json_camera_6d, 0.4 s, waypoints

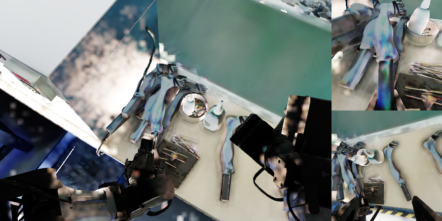R 188 65 550, -2 -9 100, 77 64 7, 80. L -42 114 742, 17 -56 81, 98 21 -6, 21. Camera 756, 0 -41 -91
{"right": {"position": [0.188, 0.065, 0.550], "rotation": [0.640, -0.767, -0.055, 0.769, 0.636, 0.068], "gripper": 0.080}, "left": {"position": [-0.042, 0.114, 0.742], "rotation": [0.129, -0.801, -0.585, 0.977, 0.205, -0.065], "gripper": 0.021}}

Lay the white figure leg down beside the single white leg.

{"right": {"position": [0.188, 0.065, 0.550], "rotation": [0.639, -0.767, -0.054, 0.769, 0.636, 0.067], "gripper": 0.080}, "left": {"position": [-0.024, 0.089, 0.661], "rotation": [0.190, -0.728, -0.659, 0.904, 0.392, -0.172], "gripper": 0.000}}
